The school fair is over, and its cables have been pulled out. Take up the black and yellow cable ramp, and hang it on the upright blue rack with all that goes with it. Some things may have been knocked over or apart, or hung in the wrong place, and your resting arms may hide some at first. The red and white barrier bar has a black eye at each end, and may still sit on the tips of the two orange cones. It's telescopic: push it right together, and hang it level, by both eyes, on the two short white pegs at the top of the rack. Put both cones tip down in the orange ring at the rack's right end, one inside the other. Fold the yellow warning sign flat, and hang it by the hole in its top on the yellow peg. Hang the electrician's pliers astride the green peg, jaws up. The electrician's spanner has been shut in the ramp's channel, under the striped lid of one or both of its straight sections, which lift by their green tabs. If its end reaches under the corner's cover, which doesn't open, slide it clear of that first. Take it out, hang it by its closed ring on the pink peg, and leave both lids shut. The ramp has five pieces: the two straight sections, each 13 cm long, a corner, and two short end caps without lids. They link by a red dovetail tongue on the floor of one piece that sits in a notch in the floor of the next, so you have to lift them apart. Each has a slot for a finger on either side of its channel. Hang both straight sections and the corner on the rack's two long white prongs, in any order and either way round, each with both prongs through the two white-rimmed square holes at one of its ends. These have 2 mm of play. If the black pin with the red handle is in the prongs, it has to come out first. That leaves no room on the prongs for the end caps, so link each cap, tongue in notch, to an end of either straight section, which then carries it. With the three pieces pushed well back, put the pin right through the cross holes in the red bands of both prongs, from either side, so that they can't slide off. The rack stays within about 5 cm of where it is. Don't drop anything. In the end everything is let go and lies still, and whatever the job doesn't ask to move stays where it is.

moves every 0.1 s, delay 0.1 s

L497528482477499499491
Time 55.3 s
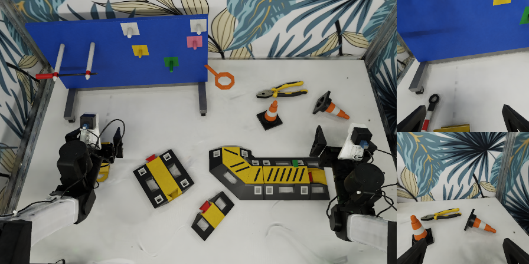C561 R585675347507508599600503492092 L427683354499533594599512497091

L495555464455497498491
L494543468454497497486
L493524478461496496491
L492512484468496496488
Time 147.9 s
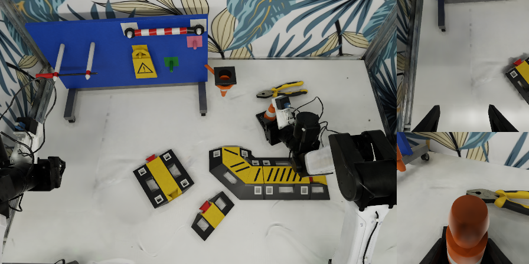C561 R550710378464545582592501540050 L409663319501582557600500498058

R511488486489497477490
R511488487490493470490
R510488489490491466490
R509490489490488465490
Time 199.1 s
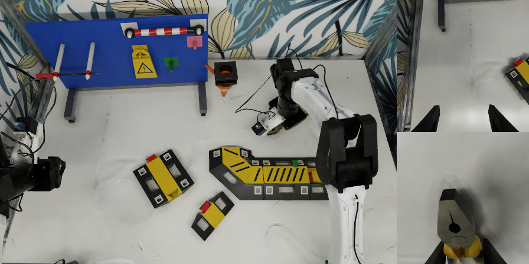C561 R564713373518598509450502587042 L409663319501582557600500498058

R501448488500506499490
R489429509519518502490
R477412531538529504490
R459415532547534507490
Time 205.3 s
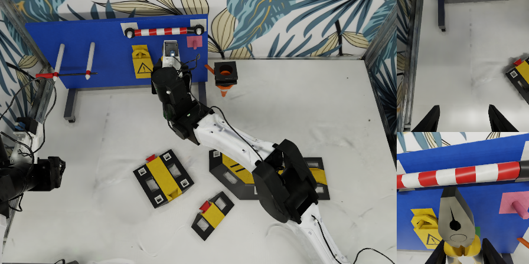C561 R474660395484518597598513513041 L409663319501582557600500498058

R498533512496499495490
R499532511496499495490
R499531511496499496490
R498528510496499496490
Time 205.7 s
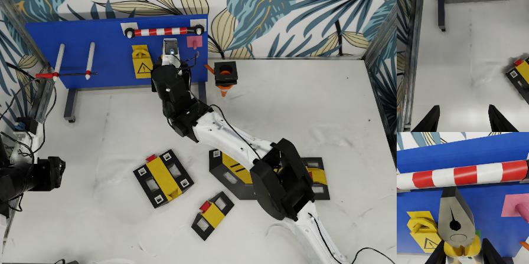C561 R474662397485518597598512513041 L409663319501582557600500498058

R498527510496499496490
R498528510496498496490
R499529509496498496490
R499530510496498496490
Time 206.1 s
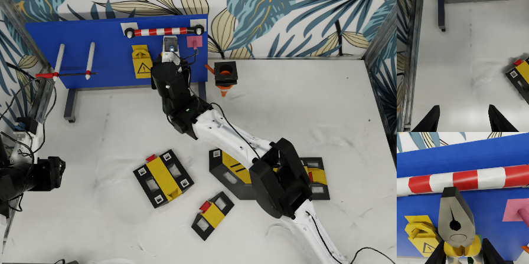C561 R474661399485518597598512513041 L409663319501582557600500498058

R498530510496499496490
R498530509496499496490
R498530509496499496490
R498530509496499496490
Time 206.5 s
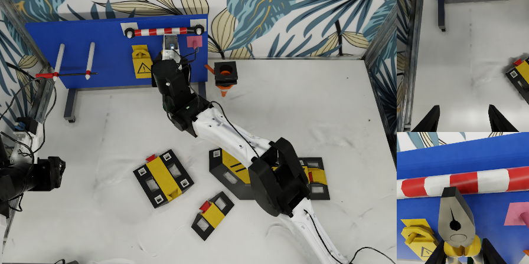C561 R474661401485518597598512513041 L409663319501582557600500498058

R498530509496498496490
R499529509497498496490
R499528509497499497490
R498527508497499497490
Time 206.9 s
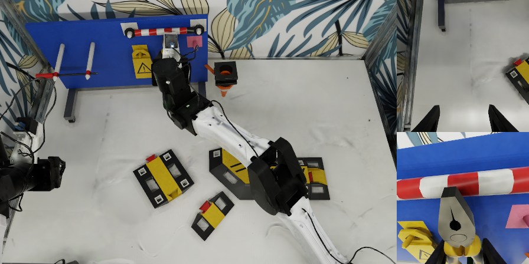C561 R474662402485518597598512513041 L409663319501582557600500498058

R498527506497499497490
R499528505496499496490
R499528504496499496490
R499528504496499496490
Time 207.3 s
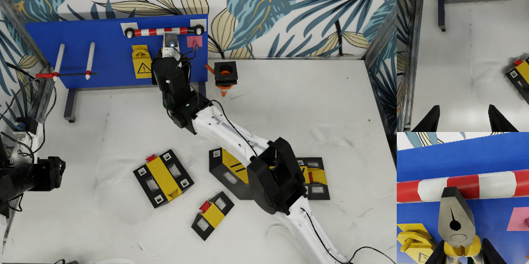C561 R474661403485518597598512513041 L409663319501582557600500498058

R499528504496499497490
R499526504497499497490
R499519503498499498490
R500508501
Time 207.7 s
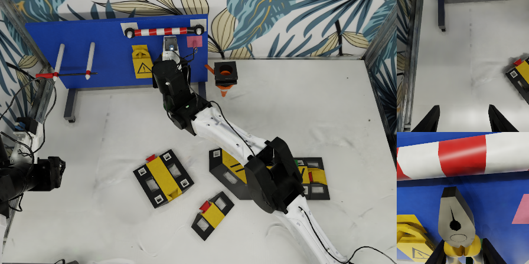C561 R474669404485521597599510513041 L409663319501582557600500498058

hold
R500496499
R500496499
R500496499
R500496499
R500496499
R501496499
R501496500
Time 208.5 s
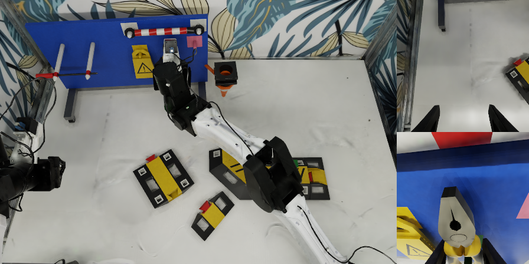C561 R474670404485522596599509513041 L409663319501582557600500498058

R501494500
R500492500
R500492500
R500492500
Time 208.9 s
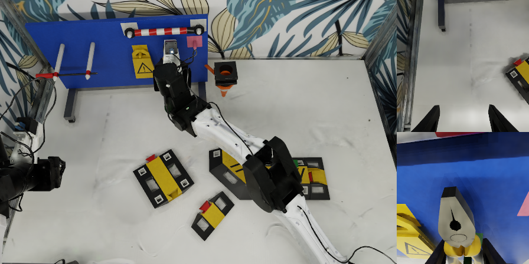C561 R474671404485522596599509513041 L409663319501582557600500498058

R501493500
R500494500
R501496501
R502499501502501502490
R502503502
R502508502
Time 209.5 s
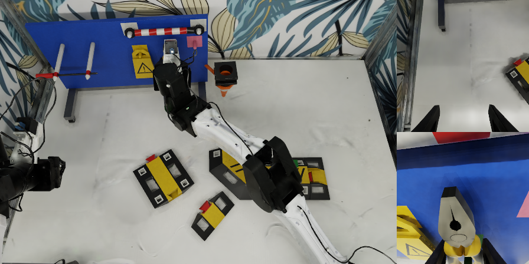C561 R474670404484520597599511514041 L409663319501582557600500498058

R503509502
R503512501499501499490
R503514501
R503516501498501498490
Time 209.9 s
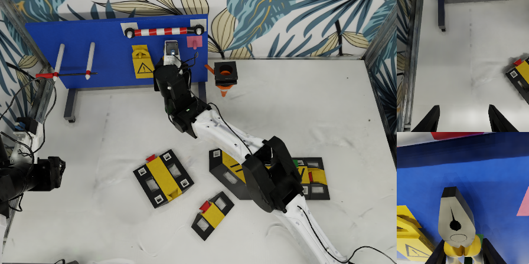C561 R474671404484520597598511514041 L409663319501582557600500498058

R503518501498501498490
R503517501498501498490
R503516501498501498490
R503514502498501498490
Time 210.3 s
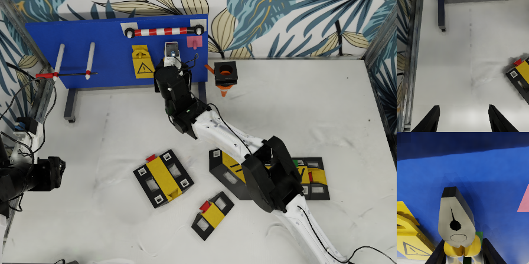C561 R474672404485520597598511514041 L409663319501582557600500498058

R503513502498501498524
R502513502498501498524
R502515501498501498517
R502519500496501496500
